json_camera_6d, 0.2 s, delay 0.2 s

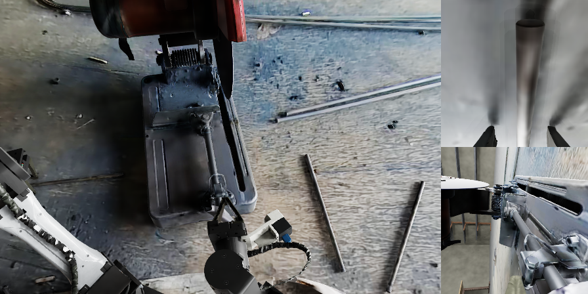R 11 113 630, -8 -73 68, 17 66 73, 0. L -478 95 797, 17 50 85, -16 -84 52, 41. Camera 742, 0 -53 -85
{"right": {"position": [0.011, 0.113, 0.630], "rotation": [0.983, -0.171, -0.068, 0.165, 0.659, 0.734], "gripper": 0.000}, "left": {"position": [-0.478, 0.095, 0.797], "rotation": [-0.971, 0.229, 0.066, -0.162, -0.837, 0.523], "gripper": 0.041}}

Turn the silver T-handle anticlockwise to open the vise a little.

{"right": {"position": [-0.034, 0.137, 0.650], "rotation": [0.979, -0.176, -0.100, 0.194, 0.676, 0.710], "gripper": 0.000}, "left": {"position": [-0.476, 0.096, 0.800], "rotation": [-0.971, 0.229, 0.071, -0.159, -0.836, 0.526], "gripper": 0.040}}
